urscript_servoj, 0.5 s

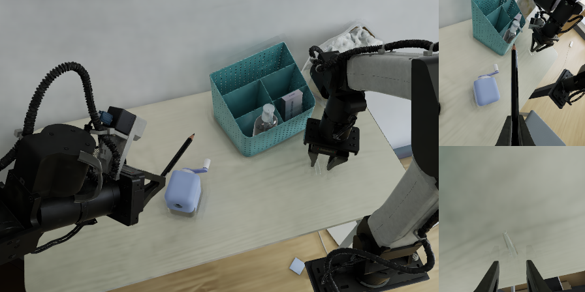R joints -2 94 52 -57 -4 25, 224 -304 35, -15 8 -99, -46 -89 0, 29. L joints -56 58 45 -24 7 -26, 163 29 213, 34 -73 -60, -65 -64 41, 7. Camera -119 1 739, 52 -13 -85, -23 -97 1
servoj([-0.0270, 1.6462, 0.9067, -0.9895, -0.0748, 0.4443]) # right
rq_move(176) # right
servoj([-0.9856, 1.0138, 0.7876, -0.4246, 0.1185, -0.4488]) # left
rq_move(237) # left

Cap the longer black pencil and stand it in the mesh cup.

servoj([-0.0243, 1.7046, 0.8791, -0.9072, -0.0659, 0.4440]) # right
rq_move(174) # right
servoj([-0.9856, 1.0138, 0.7876, -0.4258, 0.1185, -0.4488]) # left
rq_move(255) # left
